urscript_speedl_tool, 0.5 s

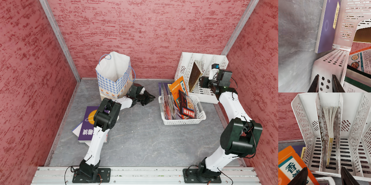R 439 626 639, -2 49 87, 100 9 -3, 55. L 121 822 629, 84 43 32, 39 -90 18, 21. Camera 885, 2 77 64, 100 -2 0

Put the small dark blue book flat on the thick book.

speedl(in_tool([-0.001, 0.008, 0.028, 0.01, -0.01, 0.04]), a=5) # right
rq_move(105) # right
speedl(in_tool([0.000, 0.000, 0.000, 0.00, 0.00, 0.00]), a=5) # left
rq_move(199) # left
